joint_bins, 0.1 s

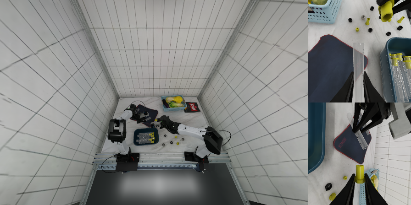R joints 59 91 56 -2 14 -63, 300 33 144, 66 48 -58, 62 10 78, 21. L joints -4 101 66 -46 44 73, 328 164 95, 7 -70 -71, -99 -15 6, 18. Camera -126 69 923, 64 0 -76, -1 -100 0

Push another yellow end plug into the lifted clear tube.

129 130 127 133 128 125 15 128 128 128 127 128 128 13
